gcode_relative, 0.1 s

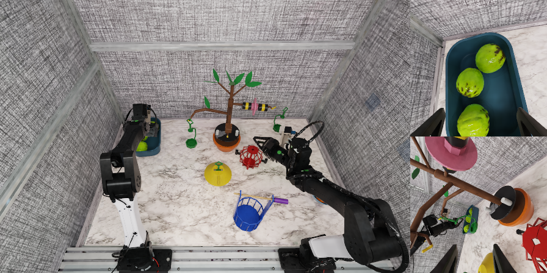R 401 -151 227, 77 61 -18, 17 -47 -86, 43. L 553 377 143, 64 20 -74, 1 -97 -26, 83. Camera -123 70 887, 64 0 -77, 0 -100 -1

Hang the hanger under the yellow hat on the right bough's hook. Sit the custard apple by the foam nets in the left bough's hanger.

T1 G91 G1 X-5.5 Y3.3 Z-4.3 A-1.9 B-2.5 C2.8 S38.2
T2 G91 G1 X5.8 Y3.5 Z-7.5 A0.1 B0.1 C0.2 S83.5
